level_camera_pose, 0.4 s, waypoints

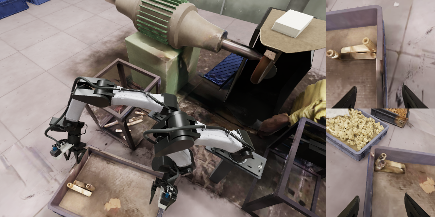R -19 817 113, -39 54 -74, -92 -22 33, 63. L -452 840 314, -15 72 -67, -93 13 34, 64. Camera 1031, 0 80 60, 100 0 0
R495704278461554426408478533063 L387710329485572433407513534064

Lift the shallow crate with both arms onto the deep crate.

R498700279461557428408480533064 L375704337482572433406508534064
